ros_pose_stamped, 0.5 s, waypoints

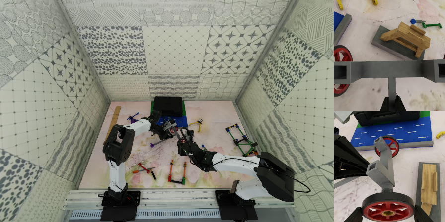R 275 -41 113, 76 31 -57, 18 -95 -27, 59. L 345 28 75, -5 -74 -67, -89 -28 37, 8. Camera -99 53 877, 64 0 -77, -1 -100 -1
right_pose: {position: {x: 0.2746, y: -0.0412, z: 0.1133}, orientation: {x: -0.887, y: -0.019, z: -0.432, w: 0.163}}
right_gripper: {position: 0.0593}
left_pose: {position: {x: 0.3451, y: 0.0276, z: 0.0755}, orientation: {x: 0.776, y: -0.484, z: 0.192, w: 0.356}}
left_gripper: {position: 0.0079}

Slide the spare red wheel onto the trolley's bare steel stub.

right_pose: {position: {x: 0.2873, y: -0.0363, z: 0.1086}, orientation: {x: -0.886, y: -0.022, z: -0.432, w: 0.165}}
right_gripper: {position: 0.0180}
left_pose: {position: {x: 0.3454, y: 0.0280, z: 0.0753}, orientation: {x: 0.775, y: -0.487, z: 0.193, w: 0.354}}
left_gripper: {position: 0.0000}
